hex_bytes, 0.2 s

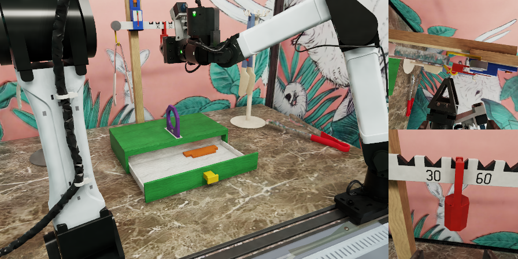R -69 96 844, -49 3 87, 87 -2 49, 48. L -252 49 716, 49 19 85, 1 -98 21, 48. Camera 410, 0 38 92, 100 0 0

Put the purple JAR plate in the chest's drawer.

7FB7FC7AF80A8118017D68008008008008008007E5
